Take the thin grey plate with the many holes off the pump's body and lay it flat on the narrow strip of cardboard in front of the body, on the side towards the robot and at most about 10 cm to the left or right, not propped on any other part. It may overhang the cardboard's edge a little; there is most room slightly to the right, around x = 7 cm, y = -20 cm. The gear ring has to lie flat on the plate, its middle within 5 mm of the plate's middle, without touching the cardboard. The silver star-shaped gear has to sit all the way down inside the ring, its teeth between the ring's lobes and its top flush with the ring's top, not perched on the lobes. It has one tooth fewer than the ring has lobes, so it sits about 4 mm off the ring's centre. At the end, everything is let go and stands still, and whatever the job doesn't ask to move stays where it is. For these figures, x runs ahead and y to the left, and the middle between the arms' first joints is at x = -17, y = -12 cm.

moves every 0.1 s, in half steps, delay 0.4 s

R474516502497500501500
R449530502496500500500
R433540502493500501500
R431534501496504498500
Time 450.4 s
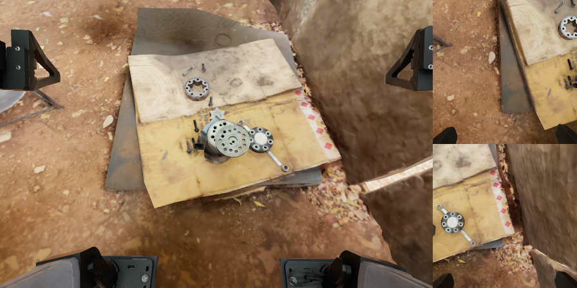C564 R576561305503588547600499496092 L432560306501587549600499500092

R436528504501510498500
R436530504501512498500
R456520506503512499500
R458520507503514499500
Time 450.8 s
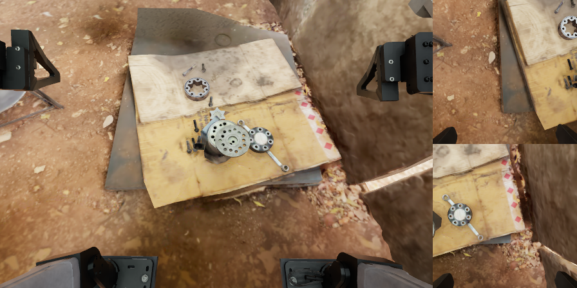C564 R567568305500591541600499501092 L432560306501587549600499500092

R452526508503512499500
R436540508498510499500
R452532508500510500500
R454534514498512499500
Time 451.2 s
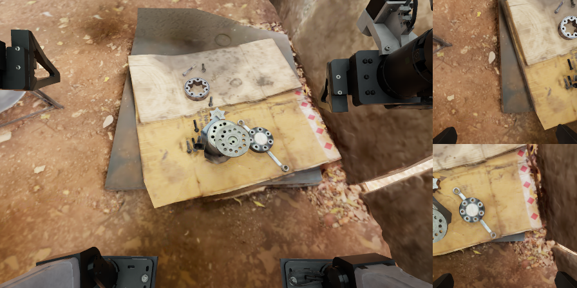C564 R556574304500593538600499502092 L432560306501587549600499500092

R449540513498512499500
R434548512496508498500
R450540509496510498500
R450538512496510498500
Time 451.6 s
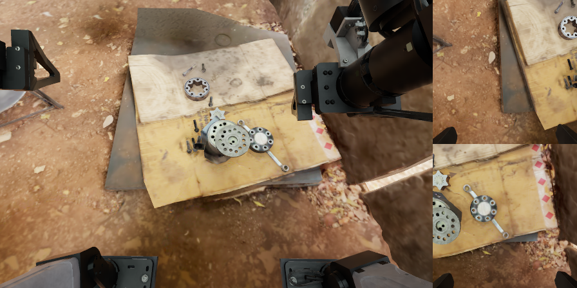C564 R546579304500593536600499502092 L432560306501587549600499500092

R448540512498510499500
R435550510496508498500
R451544507496508498500
R451544510496510498500
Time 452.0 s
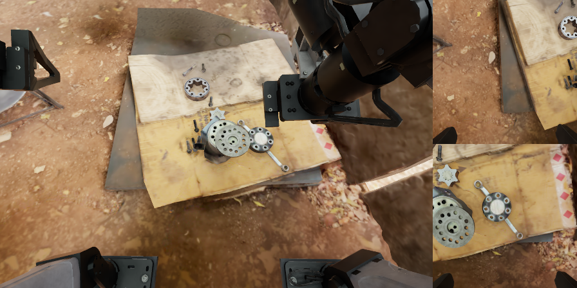C564 R536585305500595533600499502092 L432560306501587549600499500092

R451544510496510498500
R446548507496508498500
R451544507496506498500
R462538507499506497500
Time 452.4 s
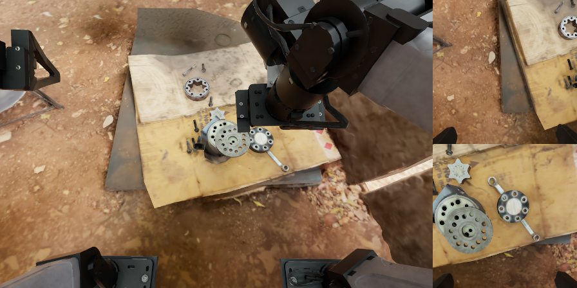C564 R527591305500596529600499502092 L432560306501587549600499500092

R474532506501506498500
R479530505502506496500
R485528503500506496500
R487528502500506496500
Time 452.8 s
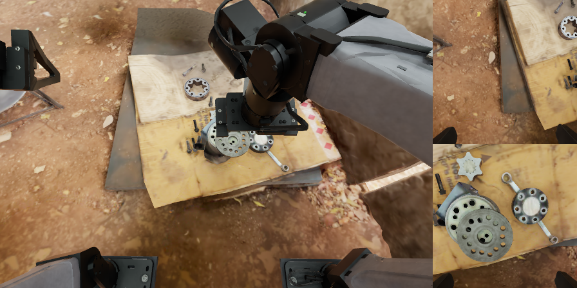C564 R518598306500597526600500501092 L432560306501587549600499500092

R492526502500504496500
R493526501500504496500
R492524502500504496500
R491526500498504495500
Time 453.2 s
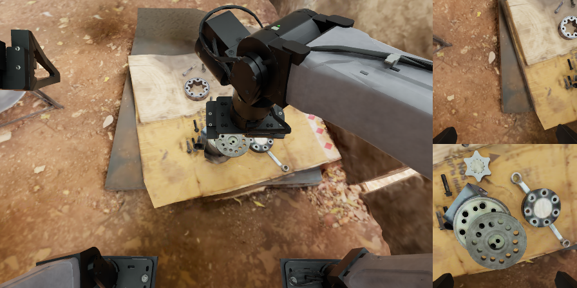C564 R514601306499597526600501501092 L432560306501587549600499500092

R496522500499504493500
R501516498499504493500
R504512497501504494500
R505510498501502494500
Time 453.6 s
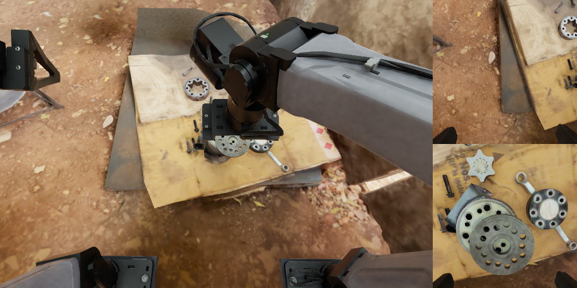C564 R512604307499596526600501500092 L432560306501587549600499500092

R505512498501502494500
R505510498499502493500
R504508497
R503506499
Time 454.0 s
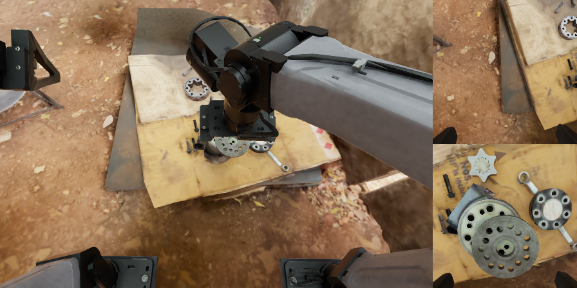C564 R511605307499597526600501500092 L432560306501587549600499500092

R503504499
hold
hold
hold
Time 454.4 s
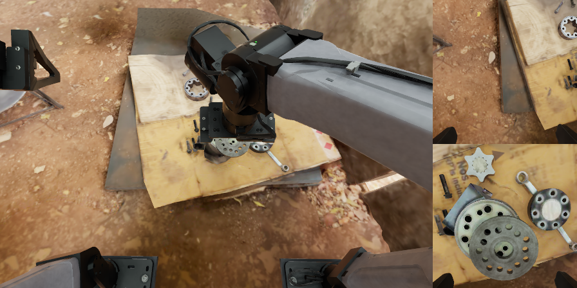C564 R512606307501596526600499499092 L432560306501587549600499500092

R502516501499500502500
R501528503500500504500
R500536504
R497532510501500507500
R491518513501500510500
R491516513502498508500
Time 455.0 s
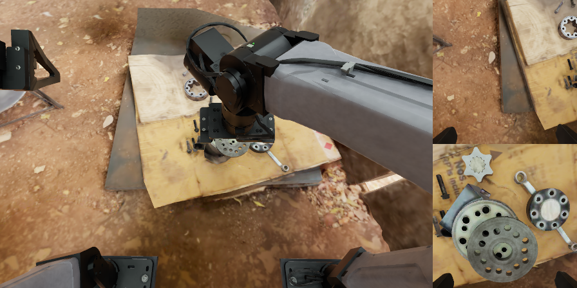C564 R512607307503597526600498499092 L432560306501587549600499500092

R492518511501498507500
R492522510501498507500
R494522511499498506500
R494522511499498506500
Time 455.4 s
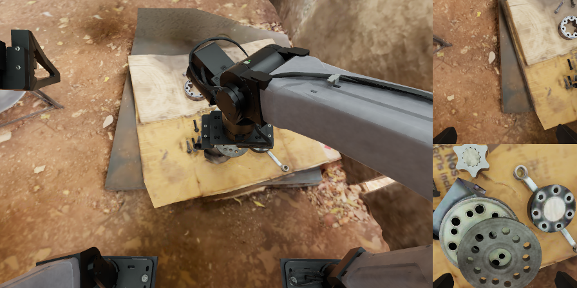C564 R512612306503597526600498499092 L432560306501587549600499500092

R494516511499498506500
R495510509499498506500
R496506507499498506500
R497504505499498506500
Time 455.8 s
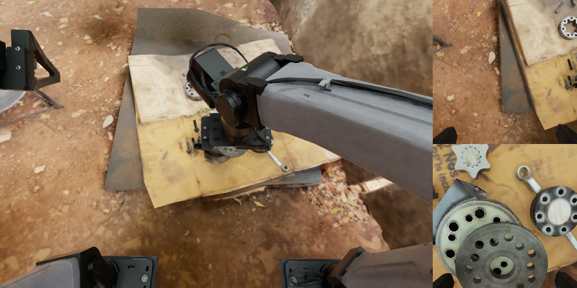C564 R512614307502596526600498499092 L432560306501587549600499500092

R497504505499498506500
R498504504499498506500
R496502503499498506500
R496500500
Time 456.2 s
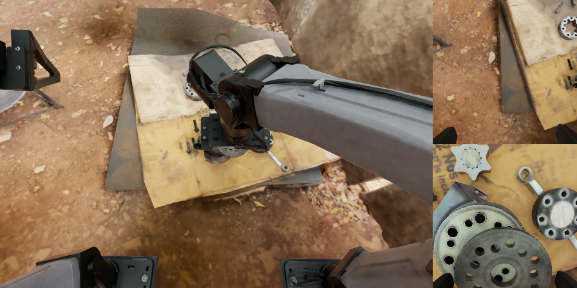C564 R512615308502596526600498498092 L432560306501587549600499500092

R496498500
hold
hold
hold
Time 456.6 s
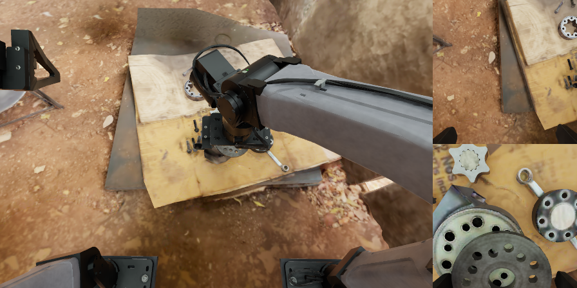C564 R512616308501597526600500498092 L432560306501587549600499500092

R500498500500500500477
R500498500500500500477
R500498500500500500486
R500496500500500500486
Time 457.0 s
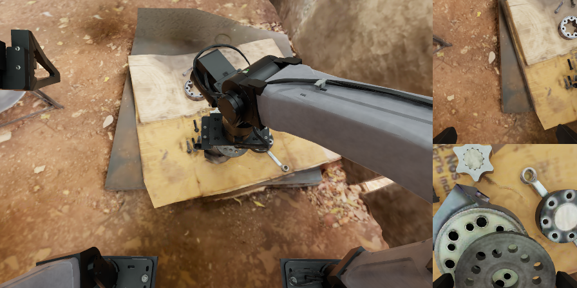C564 R511616308499597526600501499092 L432560306501587549600499500092

R500498500500500500486
R510478494
R517456489
R540462472501500503490
R559466455
R569476444503500506490
R558506447502498508490
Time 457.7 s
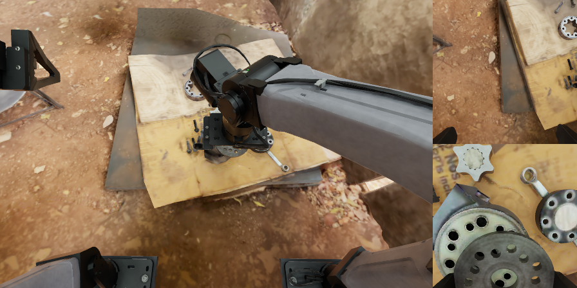C564 R511616308499597525600501499084 L432560306501587549600499500092

R543534455501498507490
R530550466502496508490
R508530489506496510490
R490522510512498511490
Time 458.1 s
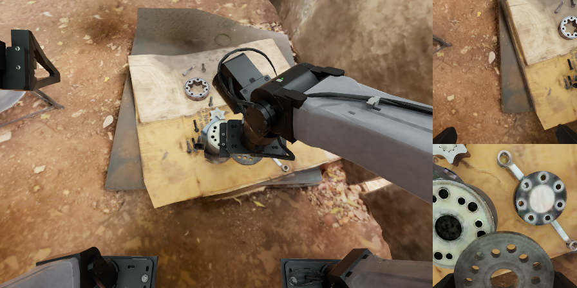C564 R521614301499597524600502498084 L432560306501587549600499500092

R476516523516498513490
R476522523514498512490
R479524518510500510490
R479522518510500508490
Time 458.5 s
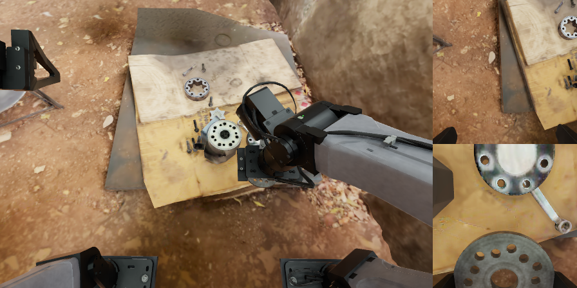C564 R529624292499598518600501498084 L432560306501587549600499500092

R480516516508500507490
R483514514506500506490
R485512515506500506490
R486514513504500505490
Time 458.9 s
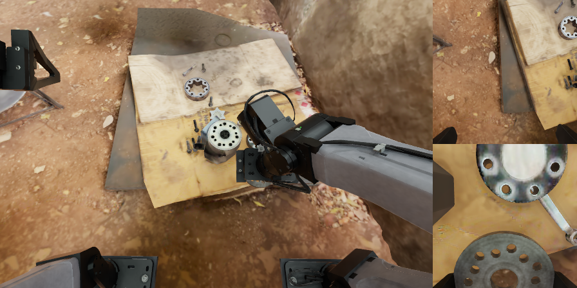C564 R528628293496597522600504498084 L432560306501587549600499500092

R487516511
R487516511
R488512509
R488506509
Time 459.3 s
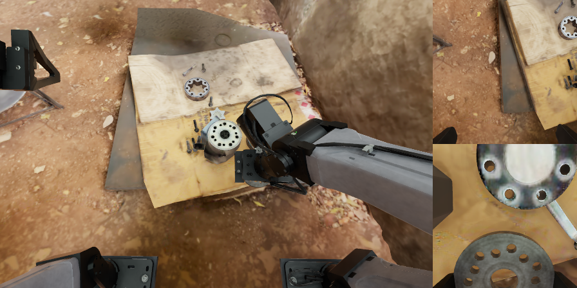C564 R527631294495597523600505498083 L432560306501587549600499500092

R488502509
R488500509
R489500508
R492500507
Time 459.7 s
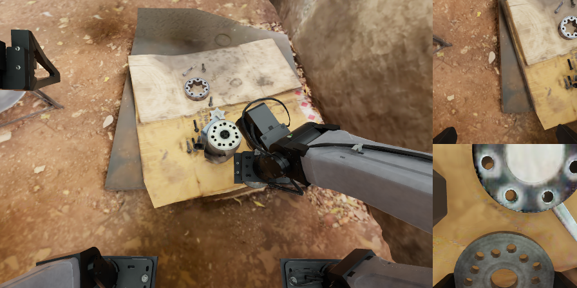C564 R527634294495597523600505498083 L432560306501587549600499500092

R494498503
R495498502
R496498500
hold
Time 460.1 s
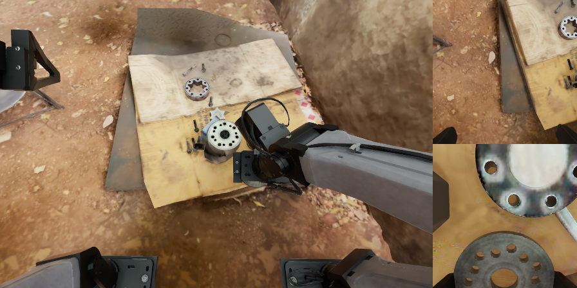C564 R526634295494597524600506499083 L432560306501587549600499500092

hold
hold
hold
R499508502
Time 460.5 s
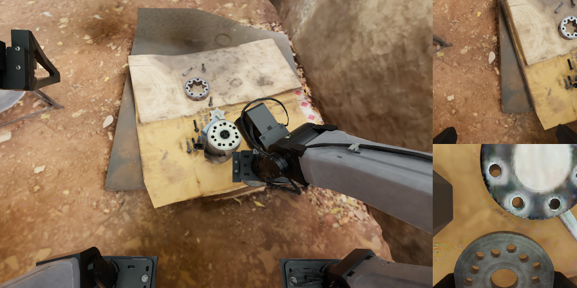C564 R526634295494597525600507499084 L432560306501587549600499500092

R499516502
R499516502
R501512498
R501506498
R501504498
R502504496500502500514
R502504496500502500508
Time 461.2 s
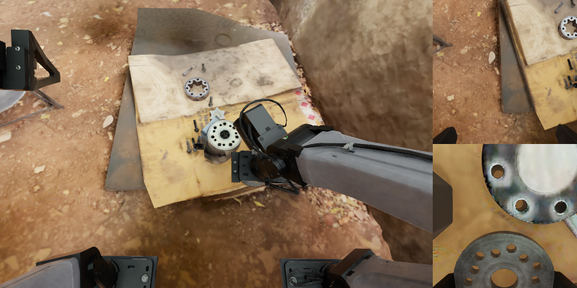C564 R525636296494597525600507499083 L432560306501587549600499500092

R502504496498502499507
R504504493
R507504492
R505504491
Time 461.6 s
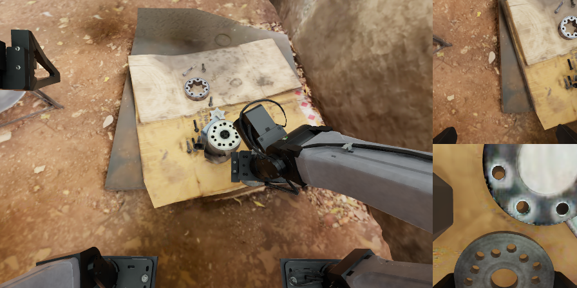C564 R525636296493596525600507499087 L432560306501587549600499500092

R504468493499496497500
R503434495499494497500
R497386505504490497500
R489348521507484499500
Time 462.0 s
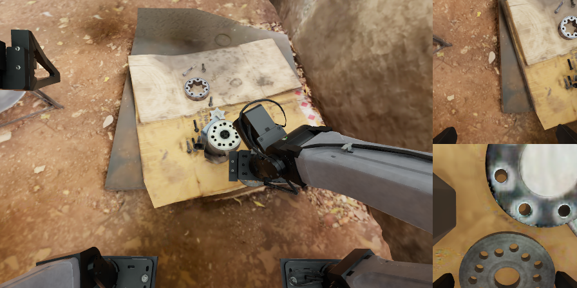C564 R524636296493596526600508498091 L432560306501587549600499500092

R480340537509480500500
R481352540505478496500
R473384554500476491500
R466412570497476489500
R465456572495478488500
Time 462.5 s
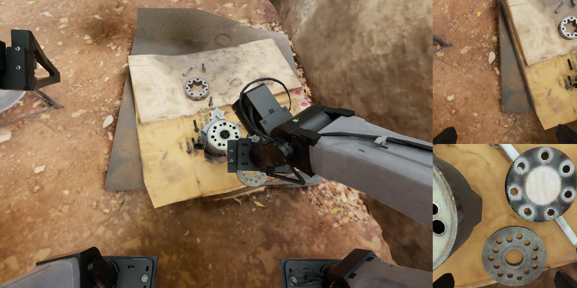C564 R522620300491595529600509501091 L432560306501587549600499500092

R468480567495480488500
R470488563496482491500
R480486549498486495500
R478492554502486496500
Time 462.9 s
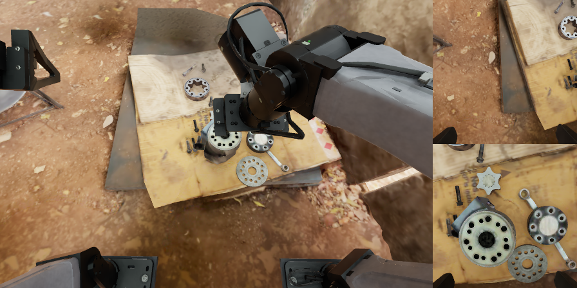C564 R514601312488593534599509510091 L432560306501587549600499500092

R477500558502486496500
R468504576504486497500
R477506563502488496500
R478510561504488497500
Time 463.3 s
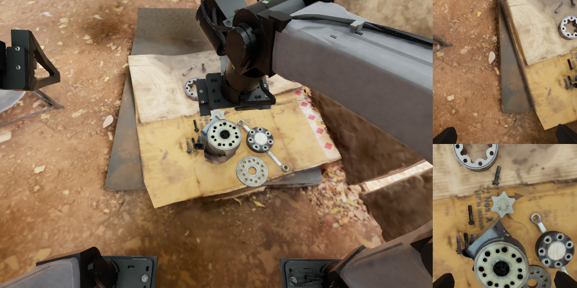C564 R508600322488594531598506517091 L432560306501587549600499500092

R475512566505486498500
R469516579505486498500
R478516565504488500500
R479522564504488500500
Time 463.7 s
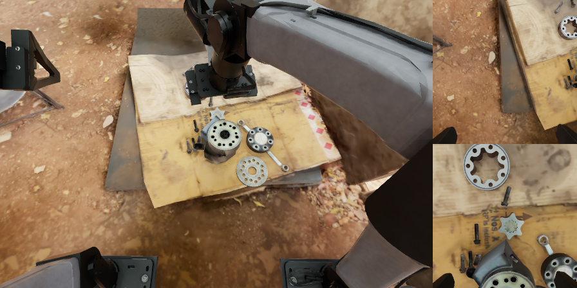C564 R502603331488594532597505522091 L432560306501587549600499500092

R478522565505488498500
R471520573509488500500
R476524564507488499500
R486524551504490500500
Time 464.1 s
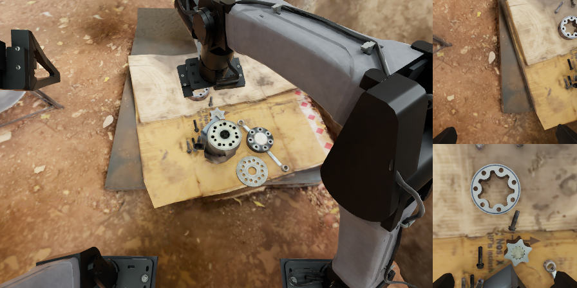C564 R497608340487594532596504526091 L432560306501587549600499500092

R489516546504492500500
R491512541505494503500
R496510537504496502500
R499510531
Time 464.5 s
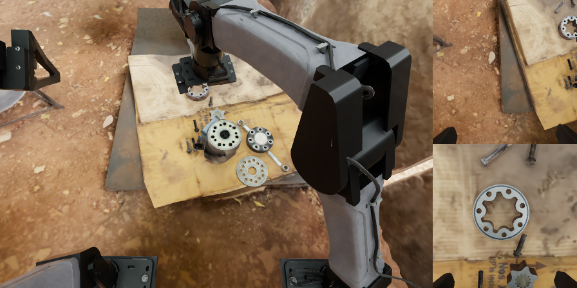C564 R492613348487594532595503530091 L432560306501587549600499500092

R498508533504496502500
R500510530
R499510531
R500508530
